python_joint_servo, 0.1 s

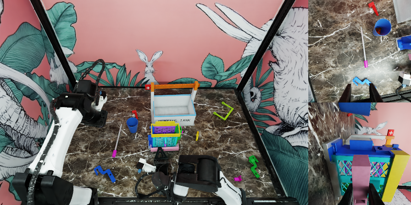R joints 77 129 38 79 74 -78, 239 7 67, 100 5 -5, 5 1 100, 22. L joints -4 79 85 -76 3 7, 286 271 250, 32 -8 -94, -21 -98 1, 26. Camera -136 48 887, 64 -1 -76, 0 -100 1
right.servo_j([1.340, 2.257, 0.658, 1.380, 1.283, -1.355])
right.gripper.move(0.022)
left.servo_j([-0.073, 1.374, 1.483, -1.330, 0.051, 0.117])
left.gripper.move(0.026)

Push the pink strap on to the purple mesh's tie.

right.servo_j([1.341, 2.247, 0.656, 1.379, 1.284, -1.354])
right.gripper.move(0.007)
